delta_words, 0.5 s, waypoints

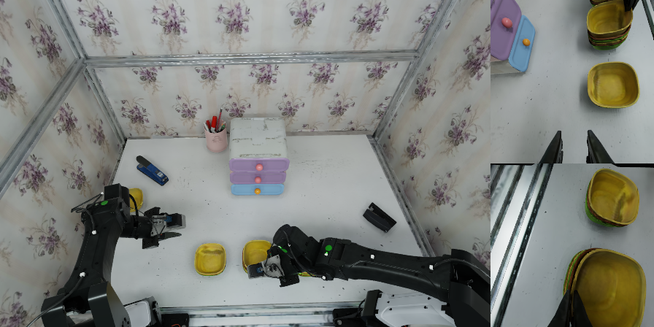R 60 792 257, -58 81 9, -21 -25 95, 4. L -197 725 349, 68 69 26, 10 26 -96, 26. Camera 877, 0 77 64, 100 0 0

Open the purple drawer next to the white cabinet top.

R up 10 away 2 cw 2 open 22 L right 0 tipaway 0 open 1
